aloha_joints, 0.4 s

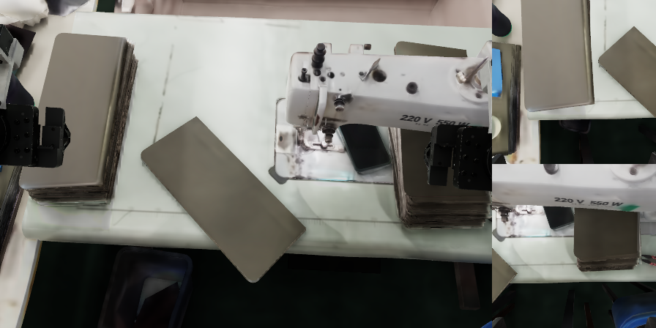R joints -13 77 98 -84 -7 -11, 276 -272 310, 46 2 -89, -1 -100 -2, 95. L joints 13 77 98 -84 6 12, 275 274 311, 46 1 -89, 0 -100 -1, 95. Camera 15 -14 822, 42 2 -91, 6 -100 0
[0.221, 1.344, 1.713, -1.472, 0.098, 0.204, 1.00, -0.223, 1.345, 1.705, -1.466, -0.117, -0.190, 1.00]

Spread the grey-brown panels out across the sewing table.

[0.107, 1.386, 1.669, -1.454, 0.050, 0.026, 1.00, -0.120, 1.324, 1.605, -1.433, -0.122, -0.195, 1.00]
